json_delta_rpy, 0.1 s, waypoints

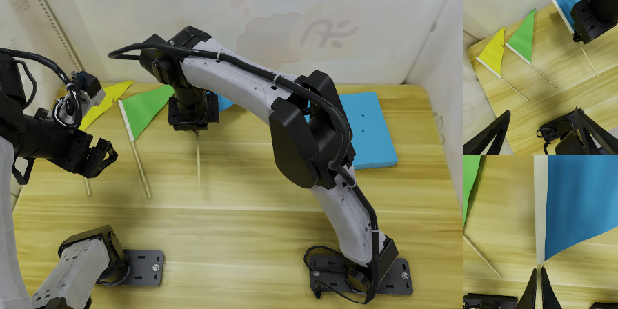R 288 93 79, 1 1 -100, 10 -99 -1, 5. L 182 265 200, 37 -18 -91, -43 -90 0, 91. Camera -78 -5 715, 44 3 -90, 3 -100 -1

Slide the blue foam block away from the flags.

{"right": {"position": {"x": -8.5, "y": 25.0, "z": -20.4}, "rotation": {"roll": -0.4, "pitch": 0.4, "yaw": 1.5}, "grip": 0.00}, "left": {"position": {"x": -0.6, "y": -0.5, "z": -0.4}, "rotation": {"roll": 0.0, "pitch": 0.1, "yaw": -0.1}, "grip": 1.00}}
